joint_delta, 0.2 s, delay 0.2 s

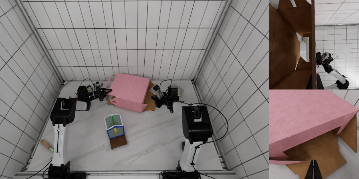R joints 2 110 63 9 -35 -27, 482 -187 103, 61 61 -51, 72 -70 4, 0. L joints -3 142 83 64 70 -95, 530 120 123, 31 -95 0, 0 0 100, 3. Camera -130 -64 898, 66 1 -75, 0 -100 -1

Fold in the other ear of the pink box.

R487514490476535492500 L500500500500500500497
